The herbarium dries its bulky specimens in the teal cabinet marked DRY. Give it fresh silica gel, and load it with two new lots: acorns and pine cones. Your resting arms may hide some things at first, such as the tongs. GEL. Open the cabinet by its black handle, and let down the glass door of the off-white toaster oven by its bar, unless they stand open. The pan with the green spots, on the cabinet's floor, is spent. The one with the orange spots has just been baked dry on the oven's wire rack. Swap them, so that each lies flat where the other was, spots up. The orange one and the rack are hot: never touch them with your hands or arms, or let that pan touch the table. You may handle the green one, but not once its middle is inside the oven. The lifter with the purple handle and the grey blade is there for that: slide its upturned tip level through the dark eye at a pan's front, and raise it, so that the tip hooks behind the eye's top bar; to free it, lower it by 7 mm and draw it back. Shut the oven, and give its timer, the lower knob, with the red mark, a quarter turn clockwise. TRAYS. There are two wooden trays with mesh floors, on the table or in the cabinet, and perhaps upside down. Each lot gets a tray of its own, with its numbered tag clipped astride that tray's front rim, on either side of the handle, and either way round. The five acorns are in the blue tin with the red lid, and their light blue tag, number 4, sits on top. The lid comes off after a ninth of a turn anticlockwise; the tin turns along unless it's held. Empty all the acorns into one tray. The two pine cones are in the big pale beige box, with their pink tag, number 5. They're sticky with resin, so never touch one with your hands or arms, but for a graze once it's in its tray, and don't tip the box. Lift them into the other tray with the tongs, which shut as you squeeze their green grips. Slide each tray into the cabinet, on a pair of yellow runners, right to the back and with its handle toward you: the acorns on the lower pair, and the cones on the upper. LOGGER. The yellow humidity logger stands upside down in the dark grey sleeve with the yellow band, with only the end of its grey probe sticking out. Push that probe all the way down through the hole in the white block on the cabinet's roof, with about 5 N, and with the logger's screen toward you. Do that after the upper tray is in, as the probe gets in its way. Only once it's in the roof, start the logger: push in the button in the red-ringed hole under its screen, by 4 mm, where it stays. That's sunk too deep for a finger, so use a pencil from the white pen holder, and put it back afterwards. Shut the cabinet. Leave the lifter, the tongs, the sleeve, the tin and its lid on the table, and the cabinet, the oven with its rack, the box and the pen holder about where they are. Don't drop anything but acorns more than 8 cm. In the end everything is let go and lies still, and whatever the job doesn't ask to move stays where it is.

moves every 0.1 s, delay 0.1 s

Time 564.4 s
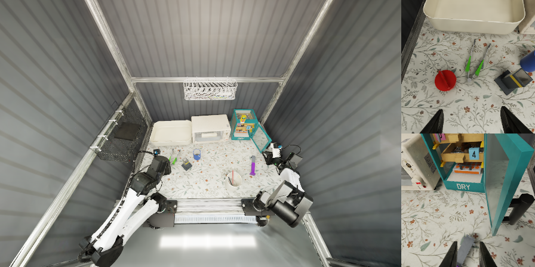C550 R615680358476545586597512520025 L439666331489571570599502514061

R523495507513503495500
R519495509511502496500
R517498509508502497500
R514499507507502498500
R512498506506502499500
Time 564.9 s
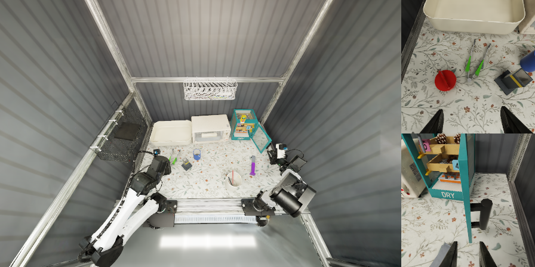C550 R624680361482535592598505517025 L439666331489571570599502514061

R511498505505503499500
R510499504505503499500
R510499504504503499500
R510500503504503500500
R508501502503502500500
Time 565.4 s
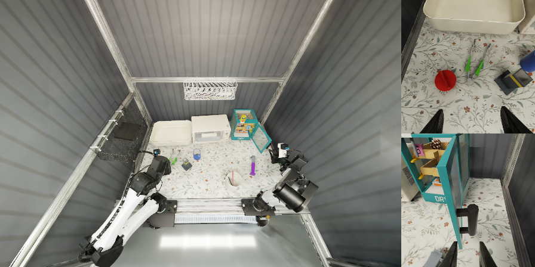C550 R628680363485531594599502515025 L439666331489571570599502514061

R506500501503502500500
R503499500
hold
hold
R501501499
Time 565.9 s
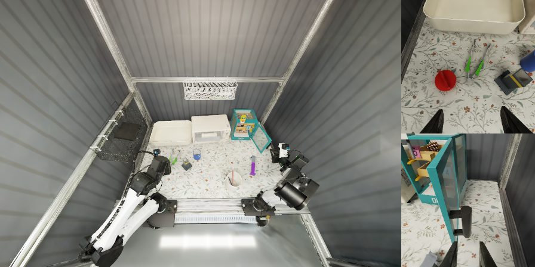C550 R630679364486529595599501515025 L439666331489571570599502514061

R500503498
R500503498
R499503499
hold
hold
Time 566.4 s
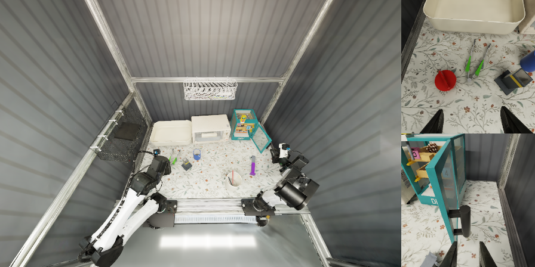C550 R630680363487528595599502514025 L439666331489571570599502514061

R497504508
R495507515
R496507516
R498504517
R502501515500503498500
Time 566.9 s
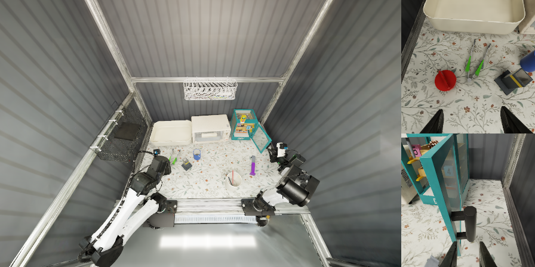C550 R628682367484529594599504516025 L439666331489571570599502514061

R503500515500503498500
R504498515501503498500
R505495513501503497500
R505494514502503496500
R503495516501502496500
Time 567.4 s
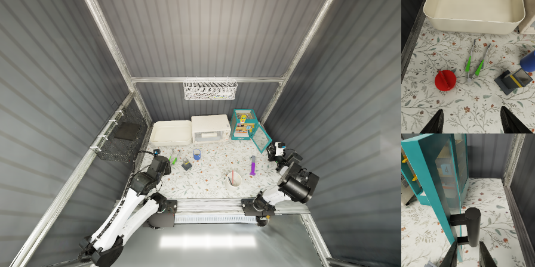C550 R628685369486530594599505513025 L439666331489571570599502514061

R501496519502501496500
R498495518501499497500
R495495516501498497500
R492494514501497498500
R490494513501496498500
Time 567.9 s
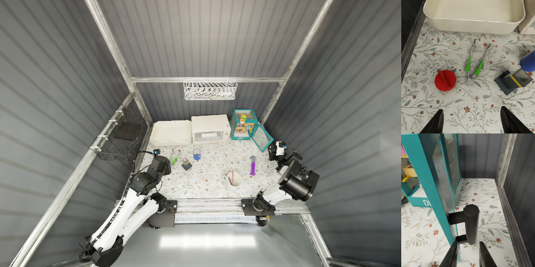C550 R630685370490530595600504509025 L439666331489571570599502514061

R490494513501496498500
R489494513501496498500
R489494513501496498500
R489494513501495498500
R488494513501495498500
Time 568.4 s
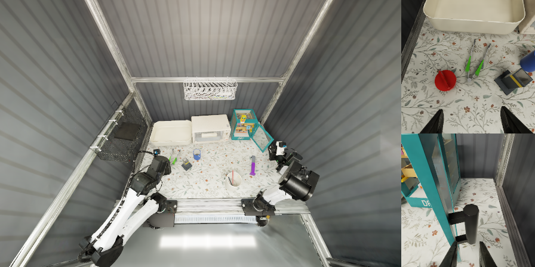C550 R631685370491530595600504508025 L439666331489571570599502514061

R488494513501495498500
R488494513501495498500
R488494513501495498500
R488494513501495498500
R488494513501495498500
R491495508501494498500
R493495503501493498500
R493496503501492498500
R495496500501492499500
R498497498501493499500
R500497496501494499500
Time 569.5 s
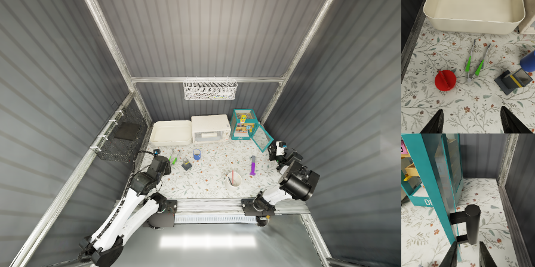C550 R630685370487530595599504512025 L439666331489571570599502514061

R502497496501495498500
R505495498501496498500
R507494500501497498500
R507494501501498498500
R505495501500498498500
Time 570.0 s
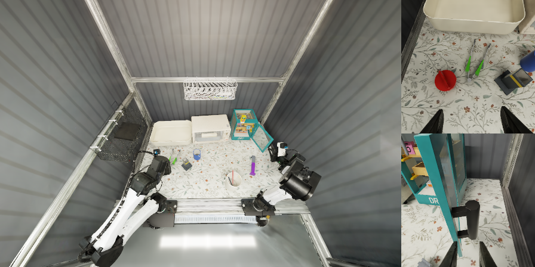C550 R631685369484529594599504516025 L439666331489571570599502514061

R502497502
R502497502
R502497502
R502496502
R502496502
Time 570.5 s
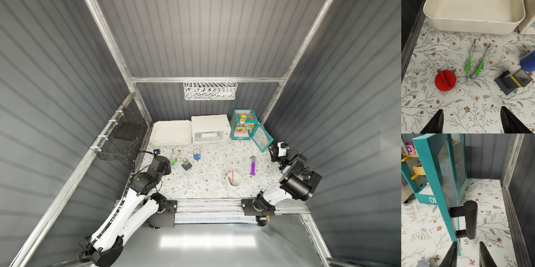C550 R631684369483529594598504517025 L439666331489571570599502514061

R501498501
hold
hold
hold
hold
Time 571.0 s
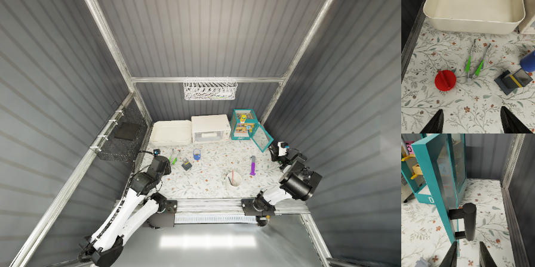C550 R632684369482529594598503518025 L439666331489571570599502514061

R502498501
R504497501
R504497501
R502499500
hold
R500502500
hold
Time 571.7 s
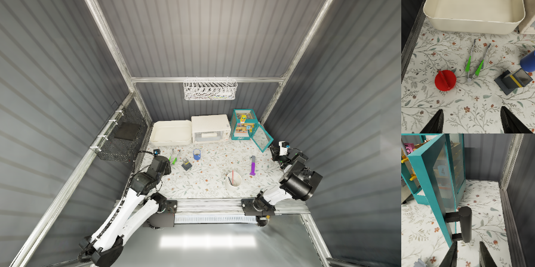C550 R633683369483529594598502518025 L439666331489571570599502514061

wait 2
R499501504
R498501508
R497500511
R497499513
R499498514
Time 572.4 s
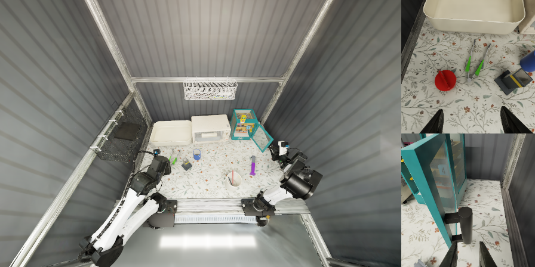C550 R632684371481529594598503519025 L439666331489571570599502514061

R501498514
R502498512501503499500
R501498511501503499500
R501498511501503499500
R501498511501503499500
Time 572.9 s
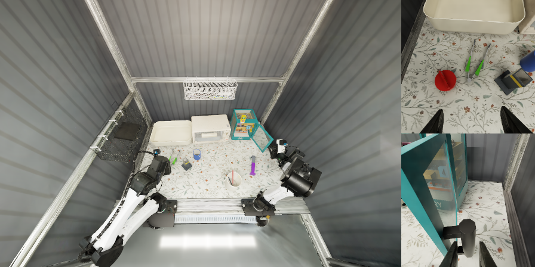C550 R631684374480529594598503520025 L439666331489571570599502514061

R502497509501503499500
R503497506
R502497504
R502498504
R502498504
R502498504
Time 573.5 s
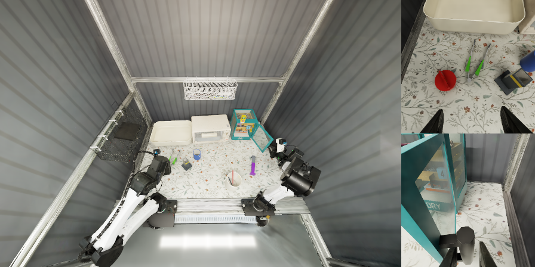C550 R631683376481529594598503519025 L439666331489571570599502514061

R502499503
R501499502
hold
hold
hold
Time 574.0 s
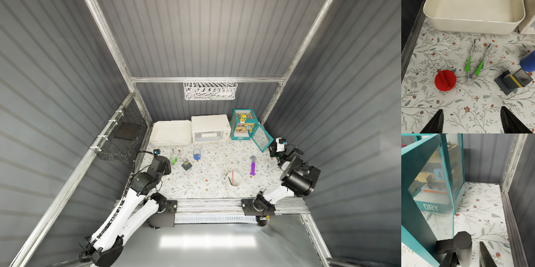C550 R632683377483529594599502517025 L439666331489571570599502514061

hold
R500500499500499500495
R500500499499499500495
R499500499499499500495
R499500499500500500495
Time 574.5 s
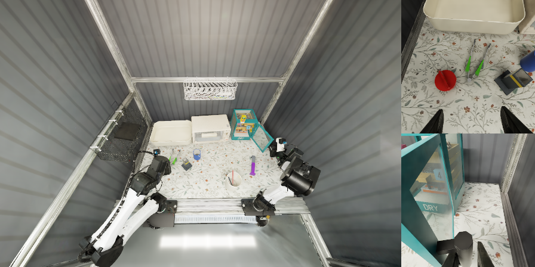C550 R632683377483529594599502517021 L439666331489571570599502514061

R499500499500500500495
R499500499500500500495
R500500499500500500495
R500500499500500500495
R500500499500500500495
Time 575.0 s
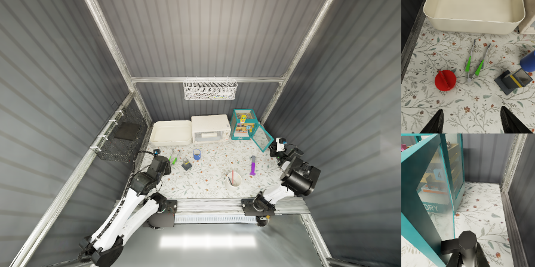C550 R632683377483529594599502517015 L439666331489571570599502514061

R500500499500500500495
R489501495500501500508
R479503490
R469503487
R465503487
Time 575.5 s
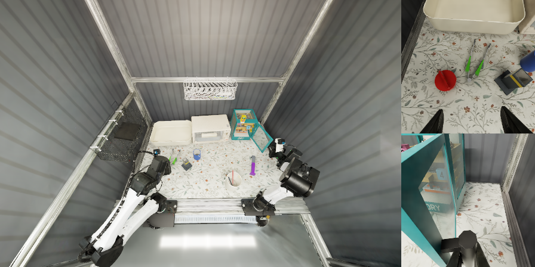C550 R628683375484529594599502516015 L439666331489571570599502514061

R466502491
R465502493
R463502496
R461502498
R461502502
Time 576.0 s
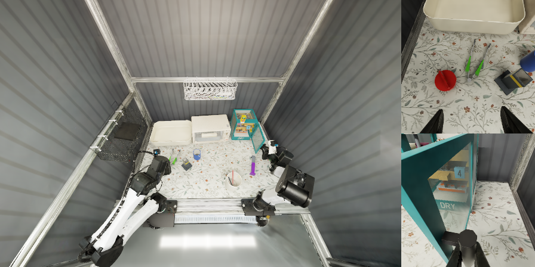C550 R614683372485529595599502515015 L439666331489571570599502514061

R462501505
R464501508
R468501510
R472500512501503501500
R475500513501504501500
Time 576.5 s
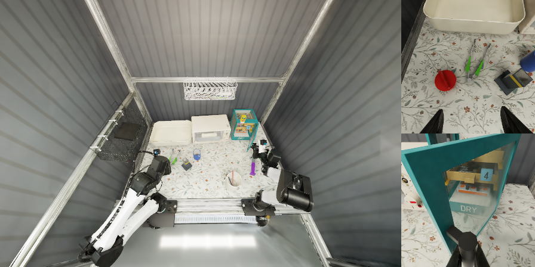C550 R598683375481530594598502520014 L439666331489571570599502514061

R476500516501504501500
R476500519501503501500
R475500522
R476499524
R478499525
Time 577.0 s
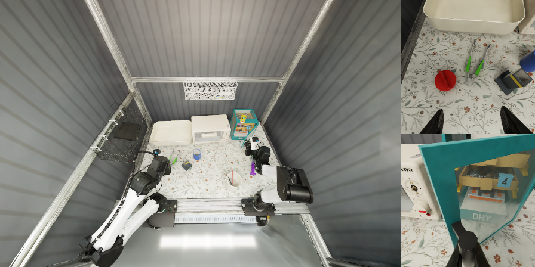C550 R588684381481529594598502519015 L439666331489571570599502514061

R479499527
R480498529
R481498530
R484498531501501500500
R486498531
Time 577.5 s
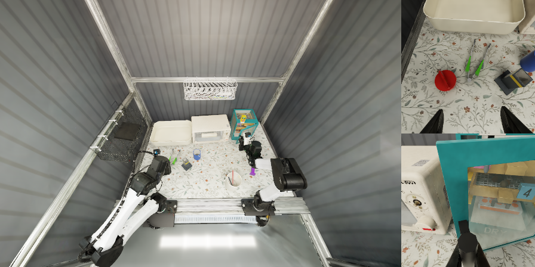C550 R578684391482530594598502519015 L439666331489571570599502514061

R491498522
R493498520
R494498518
R494498521
R495498516
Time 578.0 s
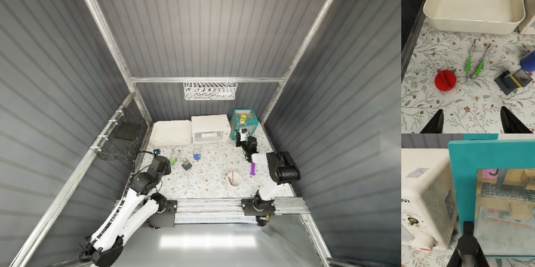C550 R574684400481530594598502520014 L439666331489571570599502514061

R497498514
R497498512
R497498513
R497498513
R498498513
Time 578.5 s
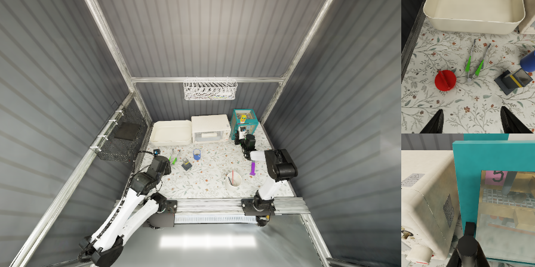C550 R573684404481530594598502519015 L439666331489571570599502514061

R498498514
R498498511
R499498509
R499499506
R499499505
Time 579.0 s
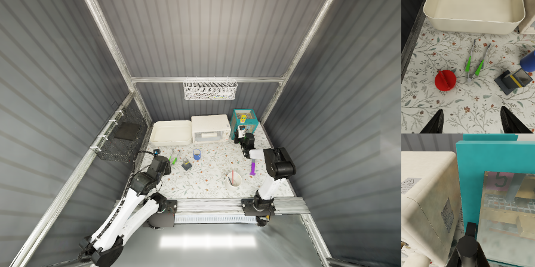C550 R573684406481530593598502519015 L439666331489571570599502514061

R499498505
R499498505
R500499504
R500499503
R500498502
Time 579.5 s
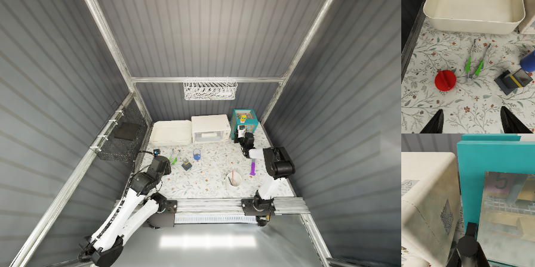C550 R573684407482530594598502519015 L439666331489571570599502514061

hold
hold
R500499501501500500521
R500499501501500500521
R500499500500500500513
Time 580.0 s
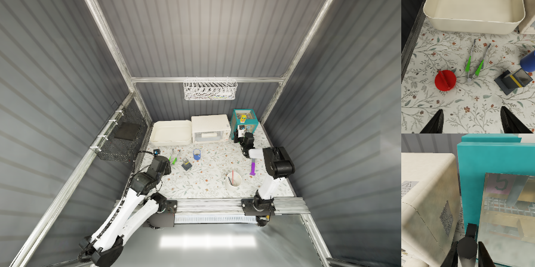C550 R572684408482529594598502519029 L439666331489571570599502514061

hold
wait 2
R504496484
R507492470
R507492470
R509487467500502500525
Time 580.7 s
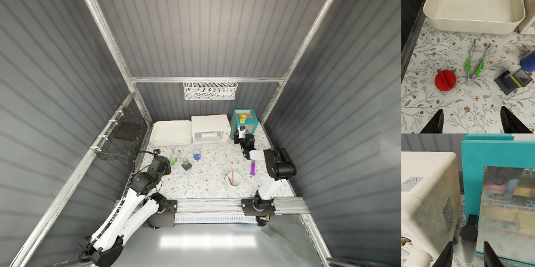C550 R573683403482529594598502519035 L439666331489571570599502514061

R510488465500503500525
R512494464498504500513
R514490464498506500500
R515489464497508500500
R515492462496509501500
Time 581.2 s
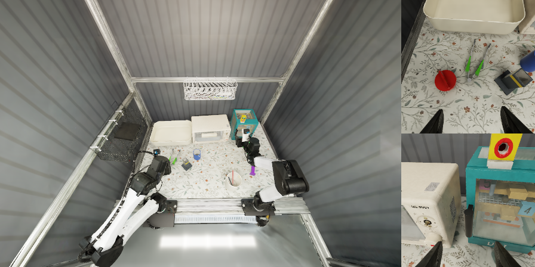C550 R576674391485525595599501516060 L439666331489571570599502514061

R513498471495508501500
R510504475494507501500
R509510477493507501500
R509509476493506501500
R508506479495506502500
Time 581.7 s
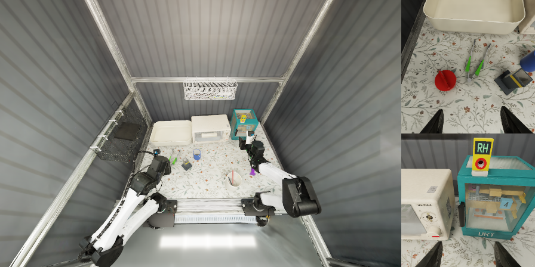C550 R579668381493525597600500507060 L439666331489571570599502514061

R508507482495505502500
R506510485495504502500
R506511486494504501500
R505510486495503501500
R505508486496503501500
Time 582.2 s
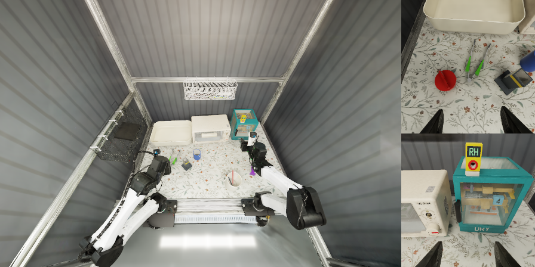C550 R581666377497526597600500503060 L439666331489571570599502514061

R505508487496503501500
R504510490496503502500
R503512492496502502500
R502513494496502502500
R502512494496501501500
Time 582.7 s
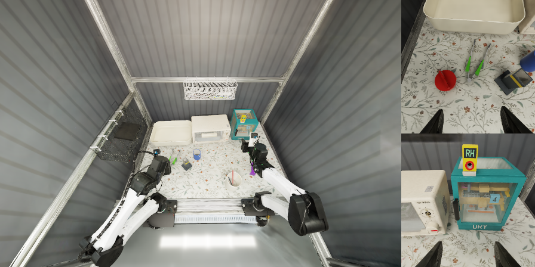C550 R582665375499526597600501501060 L439666331489571570599502514061

R501510495497501501500
R501510495497501501500
R501508495
R501505497
R501502499
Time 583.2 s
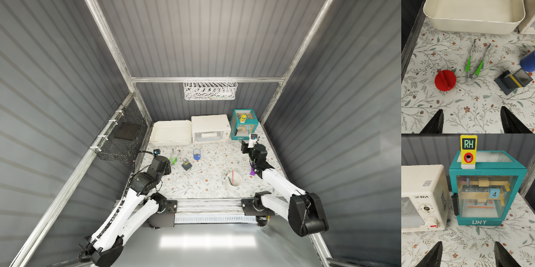C550 R582667374499529596600501500060 L439666331489571570599502514061

hold
hold
hold
hold
hold
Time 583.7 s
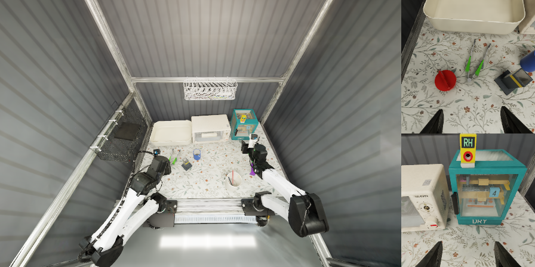C550 R582668373500529596600502500060 L439666331489571570599502514061

hold
hold
hold
hold
hold
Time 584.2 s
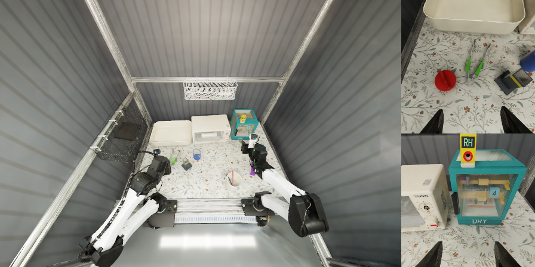C550 R582668373500529596600502500060 L439666331489571570599502514061

hold
hold
hold
hold
hold
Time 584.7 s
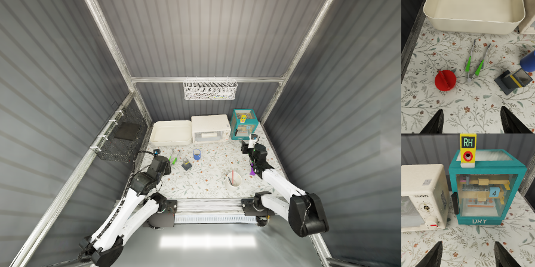C550 R582668373500529596600502500060 L439666331489571570599502514061

done
